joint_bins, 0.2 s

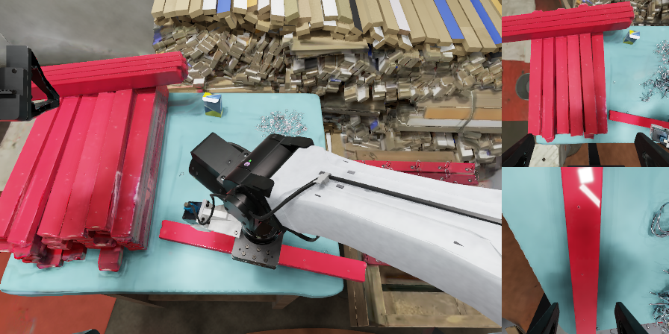R joints 50 97 63 -56 1 -28, 191 -7 67, 1 0 -100, 98 -22 1, 54. L joints 12 76 97 -84 6 10, 273 272 324, 48 1 -88, 1 -100 0, 95. Camera 56 5 569, 48 1 -88, 1 -100 0

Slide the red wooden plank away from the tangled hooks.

128 128 128 129 128 128 144 128 128 128 128 128 128 255
